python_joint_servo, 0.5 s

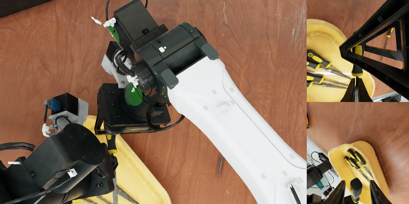R joints 45 132 122 -72 -33 23, 276 94 110, -32 45 -83, 30 -78 -54, 41. L joints -45 70 45 -32 -1 -66, 220 86 115, 38 -38 -84, 26 -83 49, 6. Camera 144 0 756, 28 5 -96, 18 -98 0
right.servo_j([0.785, 2.308, 2.128, -1.265, -0.568, 0.403])
right.gripper.move(0.041)
left.servo_j([-0.791, 1.227, 0.784, -0.555, -0.015, -1.156])
left.gripper.move(0.006)

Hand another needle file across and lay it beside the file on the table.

right.servo_j([0.784, 2.299, 2.130, -1.262, -0.574, 0.403])
right.gripper.move(0.042)
left.gripper.move(0.000)
